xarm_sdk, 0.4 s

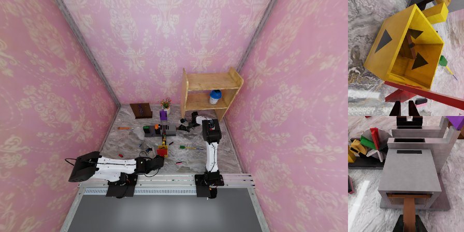R 407 -105 53, -6 89 -45, 100 6 0, 12. L 132 30 64, 53 -41 -74, 38 -67 64, 11. Camera -111 -54 898, 62 0 -79, 0 -100 0
right.set_servo_cartesian([407.4, -105.4, 52.8, -180.0, -63.3, 93.5])
right.set_gripper_position(108)
left.set_servo_cartesian([132.1, 30.5, 63.8, 139.2, -11.4, 39.0])
left.set_gripper_position(98)

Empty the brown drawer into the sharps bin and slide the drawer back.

right.set_servo_cartesian([404.3, -165.4, 45.6, -174.3, -64.2, 88.1])
right.set_gripper_position(4)
left.set_servo_cartesian([132.0, 30.6, 63.7, 139.3, -11.4, 39.0])
left.set_gripper_position(94)
